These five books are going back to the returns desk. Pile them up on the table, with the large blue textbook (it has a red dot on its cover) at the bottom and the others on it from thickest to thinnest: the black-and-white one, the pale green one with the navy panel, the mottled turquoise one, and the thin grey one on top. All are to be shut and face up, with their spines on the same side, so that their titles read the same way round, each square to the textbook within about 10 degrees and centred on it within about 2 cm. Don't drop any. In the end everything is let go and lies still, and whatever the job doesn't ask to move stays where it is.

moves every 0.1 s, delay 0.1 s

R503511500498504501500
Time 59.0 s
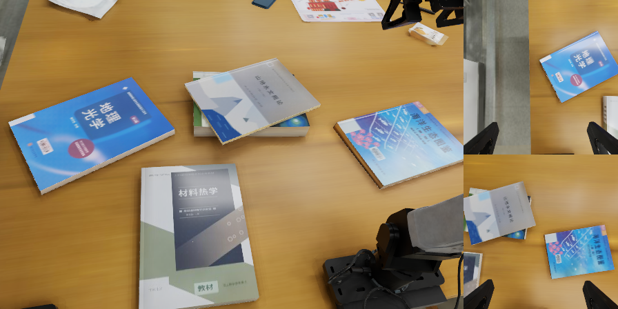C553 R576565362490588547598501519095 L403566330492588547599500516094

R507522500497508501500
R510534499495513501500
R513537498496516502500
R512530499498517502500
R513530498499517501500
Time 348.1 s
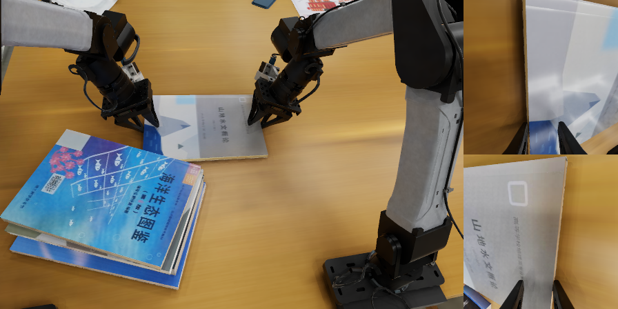C553 R528640373461592494591540509032 L470638367540592502591460515033

R469449502503495515500 L533445510509506486500
R469453501503495515500 L533449509510506486500
R469458501504495516500 L533452509510505486500
R469460501505496516500 L533457509511505485500
R469461501505496516500 L533457510511506485500
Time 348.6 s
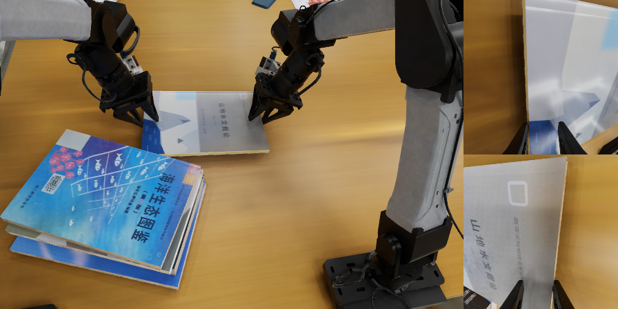C553 R528637373462592491592539509032 L470635367539592500591461515033

R469461502505496516500 L533457510511506485500
R469461502505495516500 L533457510511505485500
R469461502505495516500 L533457510511505485500
R469461502505495516500 L533457510511505485500
R468449508509496517500 L532447513514505485500
R467436514513496518500 L531437516518505485500
R467437513513496518500 L531437516518505485500
R467435512512495518500 L531434514517505485500
R468438507510495517500 L531436512514506485500
R469439503507495517500 L532436510512506485500
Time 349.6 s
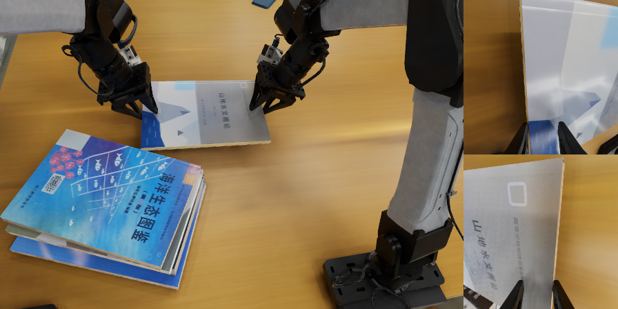C553 R527629376461592497591539511032 L470629368539592504591460513033

R470437500507495516500 L532433509512506485500
R470436499506495516500 L531432508512505485500
R470435497506494517500 L531431506512505485500
R470436496505494517500 L530431505512506485500
R470437495505494516500 L530431505512506485500
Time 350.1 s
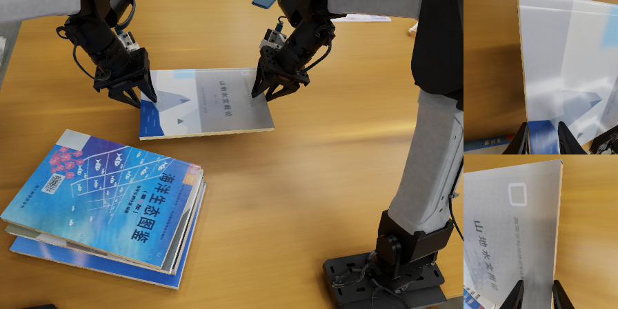C553 R527620377461592498591539511032 L470620368539592504591460514033

R468439487505495516500 L525433500512506486500
R465442479504496516500 L519435494511506486500
R459449467504497517500 L512445484510508486500
R453459459503498517500 L505456477509509486500
R450467453502499517500 L502466470508510486500
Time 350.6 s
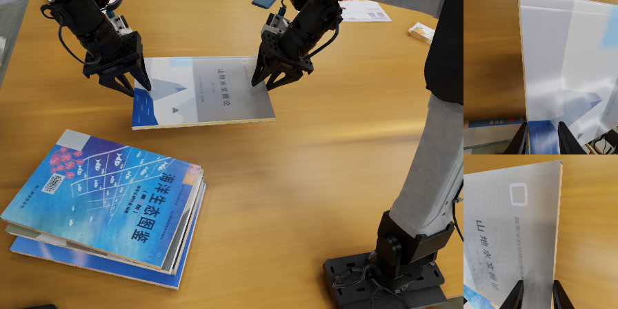C553 R524611371459591500591540510032 L466611364539592505591460512033

R449470455503500517500 L501472468507511486500
R449468462505502518500 L503472470508511485500
R448465466507503518500 L504470471509511485500
R456464482509502518500 L512469481510510484500
R456463484509502518500 L511470481509510484500
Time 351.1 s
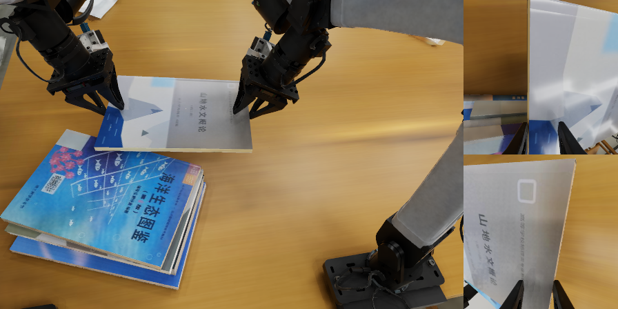C553 R514612351459591497591541504032 L456612351538593500592462508033

R454464484510503519500 L509472478508510484500
R457465489510501519500 L512474480507508484500
R454463486510502520500 L510474476506508485500
R453461486510504520500 L508475473506509485500
R455462492511503520500 L511475476505508485500
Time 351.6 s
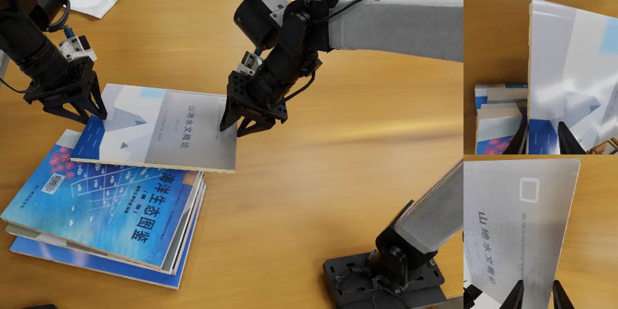C553 R509612340460591498591540499032 L451612345538593500593462502033

R453460489511504521500 L508476473505508485500
R452459490511506521500 L507477470504508486500
R454460495511504521500 L509479471503507486500
R452458493511505522500 L508479468502507486500
R450457492511507523500 L506481466501507486500
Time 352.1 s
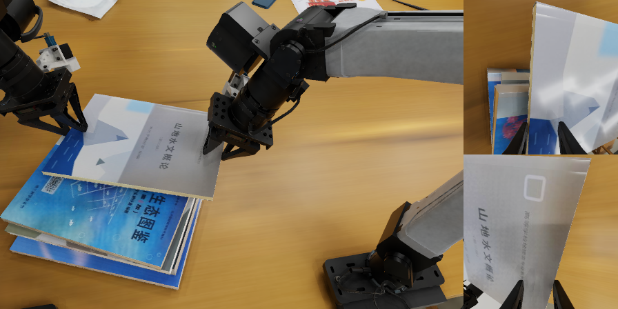C553 R502612328460592498592540495032 L445612338538592500592462496033

R452457496511506523500 L508482468500506486500
R450457493510507523500 L506482464500506487500
R450458492510509523500 L504483461500507487500
R453458497510508523500 L506483464499506487500
R450458495509509523500 L505483461498506488500
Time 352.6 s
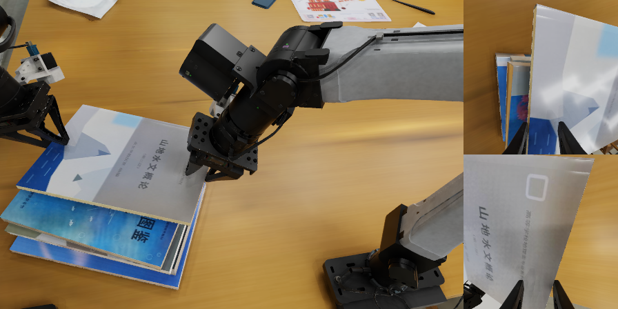C553 R495612315460592499591540492032 L438612329539592499592461491033

R449458498509510522500 L506484462498506488500
R451458501509509522500 L507485463497505489500
R454465504508508521500 L509489465497504489500
R457471511508509520500 L510493470497503489500
R458474512509508520500 L510496470496503489500
